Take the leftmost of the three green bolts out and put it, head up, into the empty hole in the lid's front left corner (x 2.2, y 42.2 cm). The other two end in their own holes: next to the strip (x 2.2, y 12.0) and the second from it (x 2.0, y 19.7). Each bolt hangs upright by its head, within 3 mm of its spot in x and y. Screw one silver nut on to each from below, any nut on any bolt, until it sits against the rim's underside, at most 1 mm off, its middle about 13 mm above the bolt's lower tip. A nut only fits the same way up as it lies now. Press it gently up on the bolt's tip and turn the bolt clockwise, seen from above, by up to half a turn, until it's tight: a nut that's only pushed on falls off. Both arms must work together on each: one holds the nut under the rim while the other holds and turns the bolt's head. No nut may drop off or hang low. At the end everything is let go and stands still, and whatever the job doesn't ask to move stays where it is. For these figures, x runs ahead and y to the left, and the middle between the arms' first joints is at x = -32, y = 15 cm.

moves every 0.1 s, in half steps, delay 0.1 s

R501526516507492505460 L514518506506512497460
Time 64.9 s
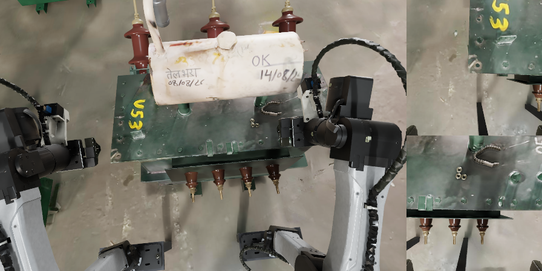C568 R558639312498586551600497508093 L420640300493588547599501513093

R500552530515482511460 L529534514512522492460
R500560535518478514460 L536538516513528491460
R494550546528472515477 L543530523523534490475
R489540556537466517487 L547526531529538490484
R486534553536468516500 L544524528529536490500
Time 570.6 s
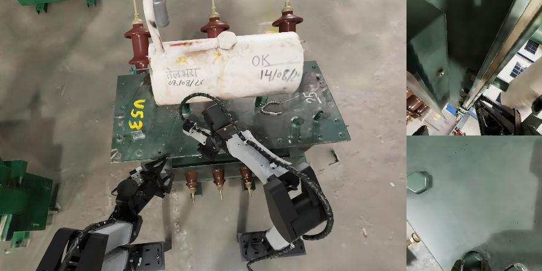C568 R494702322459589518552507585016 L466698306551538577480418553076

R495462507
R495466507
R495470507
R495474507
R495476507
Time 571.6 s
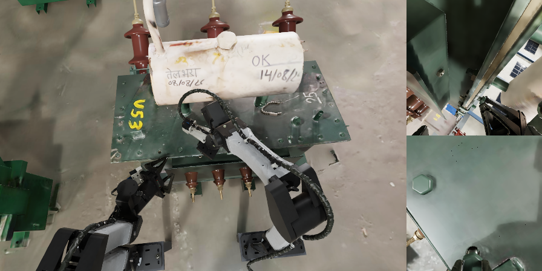C568 R494699322460590517552507585016 L466698306551538577480418553076

R495482507504500504500
R494484505504498504500
R494484505504498504500
R494484505504500504500
R494484505504500504500
R494484505504500504500
R494484505504498504500
R494484505504498504500
R494484505
R494486505
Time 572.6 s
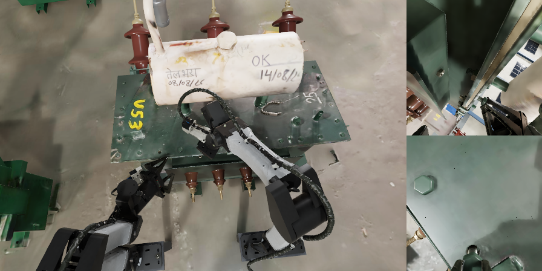C568 R494699322460590517552507585016 L466697306551538577480418553076

R494488505
R494488505
R494488505
R494488505
R494488505
R494488505
R496490504
R497494503
R497498503
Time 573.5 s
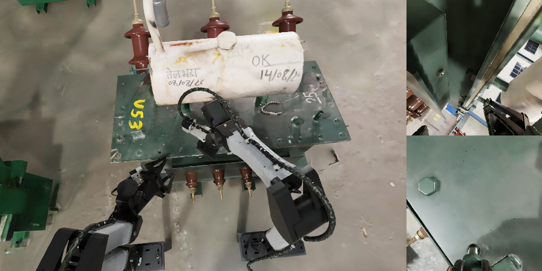C568 R494697322459590518552507585016 L466697306551538577480418553076

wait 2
R503498500
R506498497
R510498493
R515502492
R517508489
R520516487
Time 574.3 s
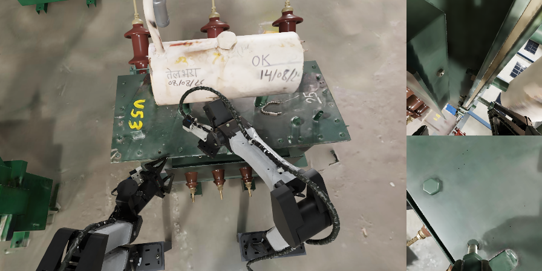C568 R495695322457588519552507585016 L466697306551538577480418553076

R519520485
R518520487
R513520491
R510520493
R509520495
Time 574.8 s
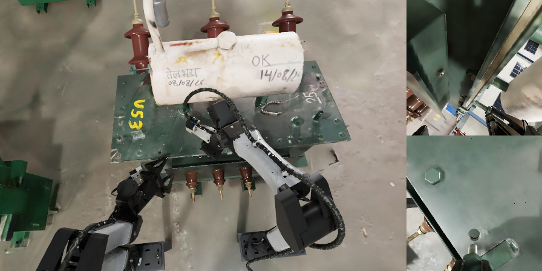C568 R497695320457588518551507586016 L466697306551538577480418553076

R509518495
R509520495
R509520495
R507520493
R507520493
R509520495
R507518496
R507520496
R507520496
R507520496
R507520496
R507520496
R507518496
R506518495
R506518495
R507518496
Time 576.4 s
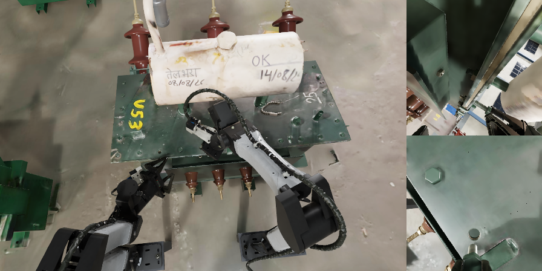C568 R497695320456588519551507586016 L466697306551538577480418553076

R506518495497502494500
R506518495497502494500
R507518496497502494500
R507518496496502496500
R507518496496502496500
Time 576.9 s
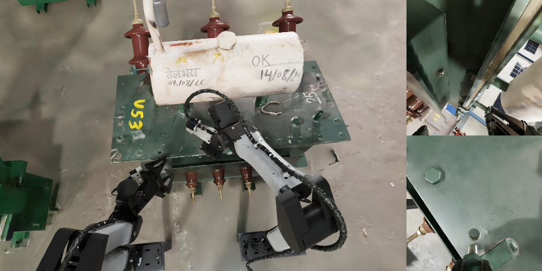C568 R497695320456588519551507586016 L466697306551538577480418553076

R506518495496502496500
R500510500497500497500
R494500505500500500500
R491504508
R485506511
R485510511
R487516512
R487520512
R488524511
R491522508
R493522504
R494522503
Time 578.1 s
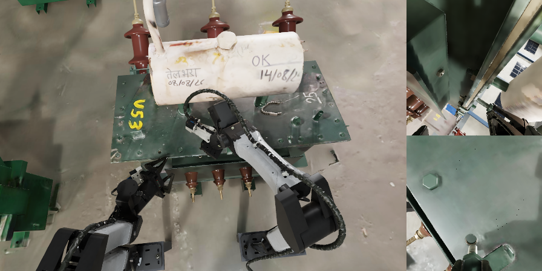C568 R496695322455587521551506586016 L466697306551538577480418553076

R494522503
R494522503
R494522503
R493522501
R496522498496500496500
R499522496495500494500
R503522494495502494500
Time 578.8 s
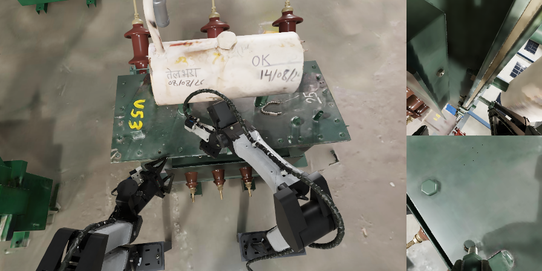C568 R495695323454586522551506586016 L466697306551538577480418553076

R503520494495502494500
R505522493493502493500
R502516493493500493500
R500510494493500493500
R497510494493500493500
R496512493495502494500
R498516491495502494500
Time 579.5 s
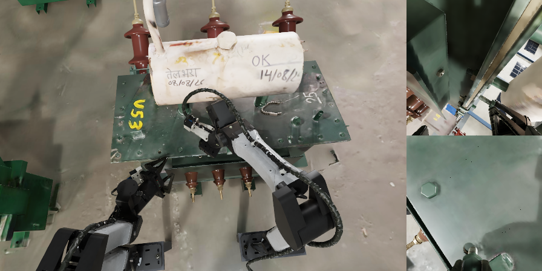C568 R494695323454586522551506586016 L466697306551538577480418553076

R500518492495502494500
R502518490495500494500
R502518490495500494500
R502520490495500494500
R502520490495500494500
R503518492495500494500
R503520492495500494500
R503518492493500495500
R503518492493500495500
R503518492495500494500
R503518492495500494500
R503518492495500494500
R503518492495500494500
R503518492495500494500
R502514490495500494500
R501508489495500494500
R501510486495500494500
R501512483493502495500
R501516483493502495500
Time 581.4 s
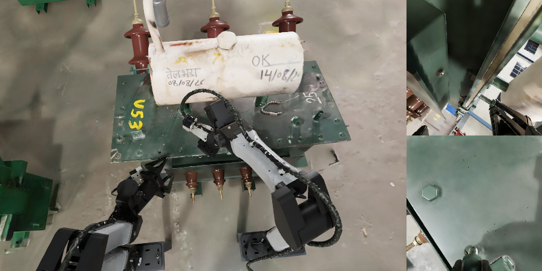C568 R494695323454586522551505586016 L466697306551538577480418553076

R501518483493500495500
R504518483493500495500
R505518485493500495500
R505518485493500495500
R505518485493500495500
R505518485493500495500
R505518485493500495500
R505518485493500495500
R505518485493500495500
R506516483493500495500
R509514483493500495500
R509514483493500495500
R511516482493500495500
R509516481493500495500
R509518481493500495500
R511518482493500495500
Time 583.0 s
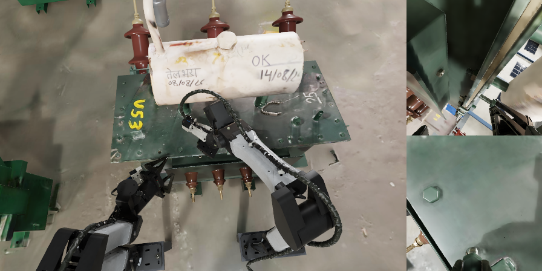C568 R493695323454586522551505586016 L466697306551538577480418553076

R511518482493500495500
R511518482492500494500
R509518481492500494500
R511518482492500494500
R511518482492500494500
R511518482492500494500
R511518482492500494500
R511516479492500494500
R512514478490500495500
R512514478490500495500
R512514478492500494500
R511514479492500494500
R511514479492500494500
R512514481492500494500
R512514481492500494500
R511514479492500494500
R511514479492500494500
R512514481492500494500
R512514481492500494500
R515512478492502494500
R518512475489502494500
R518512475489502494500
R518512475490502492500
R518512475490502492500
R518512475489502494500
R518512475489502494500
R518512475489502494500
R517512477490502492500
R518512475489502494500
R517512477490502492500
R518512475490502492500
R521512473488502492500
R523512471488502492500
R523512471489502491500
R523512471489502491500
R523512471488502492500
R523512471488502492500
R523512471489502491500
R523512471489502491500
R523512471488502492500
R523512471488502492500
R523512471488502492500
R523512471489502491500
R523512471489502491500
R522510474489502491500
R514498482490502495500
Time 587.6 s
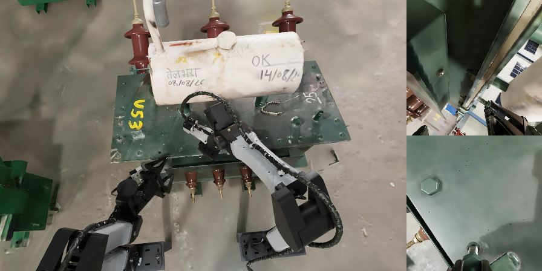C568 R495696322456587522552505585016 L466697306551538577480418553076

R512498481492502497500
R514498482492502497500
R512498481492502497500
R512498481492502497500
R512498481492502497500
R512498481492502497500
R512498481492502497500
R511498482492500497500
R511498482492500497500
R509498483493500498500
R505496485493500498500
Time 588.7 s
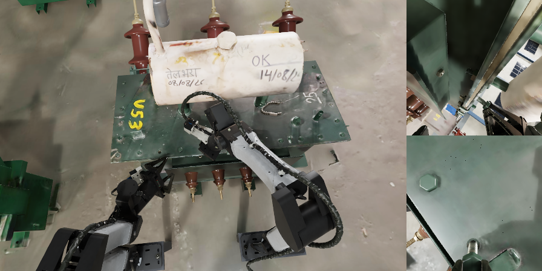C568 R496697321457588521553505585016 L466697306551538577480418553076

R503496486
R502494487
R502494487
R501494489
R501494489
R501494489
R501494489
R503494489
R506494489
R509494489
R509496489
R508496488
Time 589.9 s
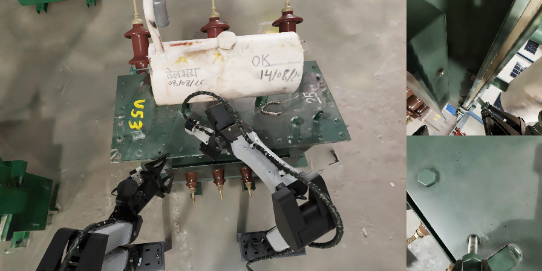C568 R496697321458589520553506584016 L466697306551538577480418553076

R508496488
R506496489
R506496489
R503494489
R503494489
R502494490
R502494490
R502494490
R503494492
R500494492
R500494492
R500494492
R500494492
R500494492
R500494492
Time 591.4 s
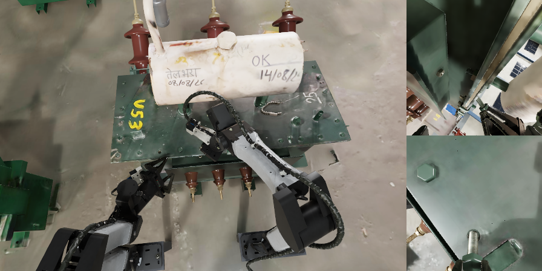C568 R497697320459589519554507584016 L466697306551538577480418553076

R499496493
R499498496
hold
hold
R496500498
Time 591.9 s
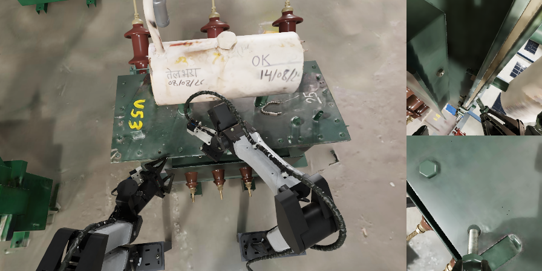C568 R498697319459589519553507584016 L466697306551538577480418553076

R496500498
hold
R496500498
R496500498
R496500501500498500490
R496502501
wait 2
R500494500
R503486497
R507474496
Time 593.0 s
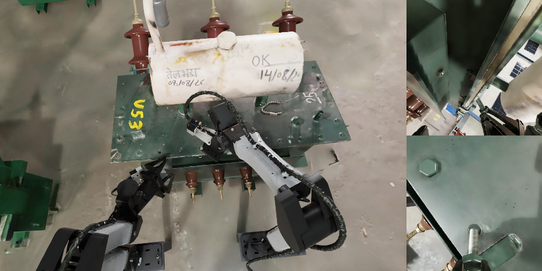C568 R498696319459589519553507585015 L466697306551538577480418553076

R512464495
R509466486500512500490
R500470492510524502490
R491474502520534504490
R485474513525538504490
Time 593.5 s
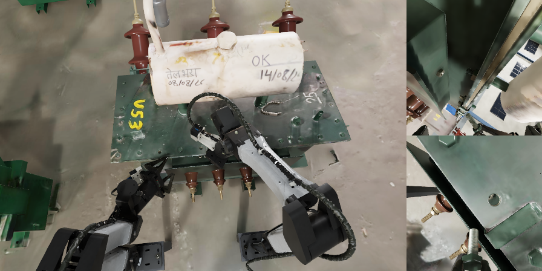C568 R502695310463592512556512582015 L466697306551538577480418553076

R480472529531542507490
R478472539535546509490
R477472540535548509490
R473468541536548510490
R471466543538550512490
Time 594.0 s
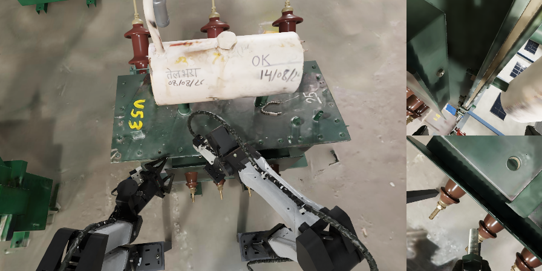C568 R503696301470593520571507570015 L466697306551538577480418553076

R471468543538550512490
R470468541538552512490
R468466542538552515490
R467466541538552515490
R468466540539552516490
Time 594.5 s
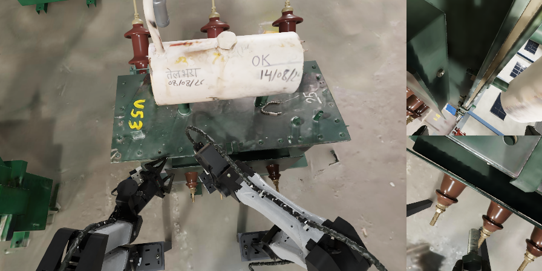C568 R503697295480593531584500554015 L466697306551538577480418553076

R466466539539554516490
R466468537537554517490
R467464544536544519490
R468468542533542519490
R471472540532538517490
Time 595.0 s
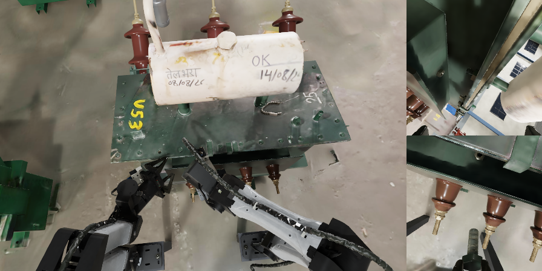C568 R501697292490590542594494534015 L466697306551538577480418553076

R469474534530536516490
R469478531529536514490
R469482531528536513490
R467480532528536515490
R464476535528532515490
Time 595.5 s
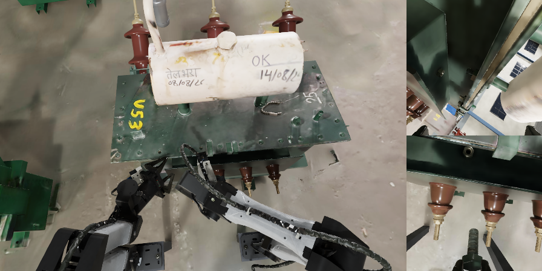C568 R501698289498588547598491520015 L466697306551538577480418553076

R464470541527524518490
R461466543527518518490
R460464548526514520490
R458464546526510520490
R455464546525508518490
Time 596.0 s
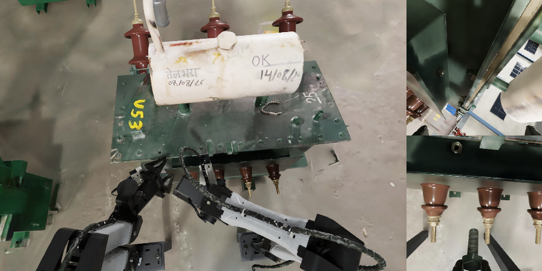C568 R502699288503587549599490512015 L466697306551538577480418553076

R455464546525508518490
R455464546525508518490
R455464546525508518490
R455464546525508518490
R455464546525508518490
R455464546526508520490
R454464547526508520490
R456468543525506518490
R458470541522506518490
R459470538520506517490
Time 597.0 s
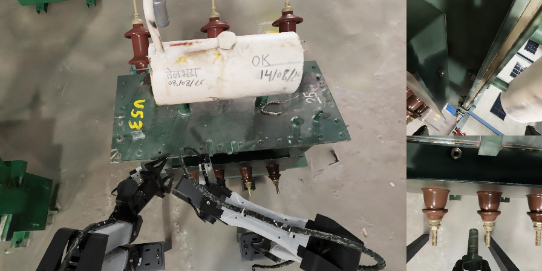C568 R502699289503586550599490510015 L466697306551538577480418553076

R459470538520504517490
R460472536520504517490
R462472535520504517490
R462474535520504517490
R462474535520504517490
R462474535520504517490
R462474535520504517490
R462474535519504515490
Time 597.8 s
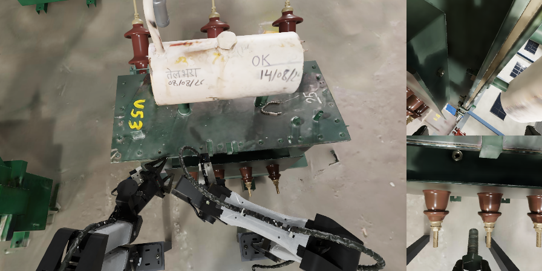C568 R502698289503586551599491510015 L466697306551538577480418553076

R465476532516504515490
R469480525513504515490
R475484520511502512490
R476484519511502512490
R478486517509502510490
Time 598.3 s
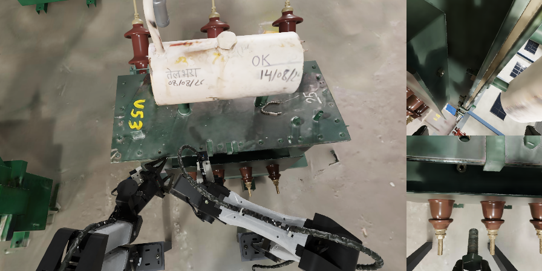C568 R500697291502584555599492508015 L466697306551538577480418553076

R477486516508502512490
R475488523508502512490
R473488527508502512490
R473490533506502513490
R472490534506500513490
R474490537506500513490
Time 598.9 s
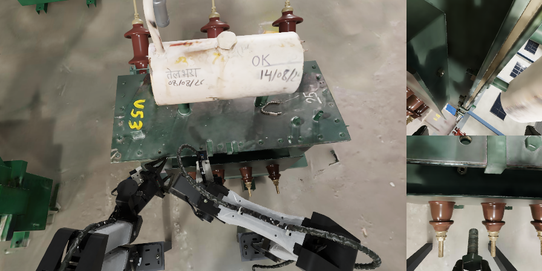C568 R499697293502584555599492508015 L466697306551538577480418553076

R470492535506500513490
R469492534504498513490
R469492534504498513490
R469492534504498513490
R469494534505498514490
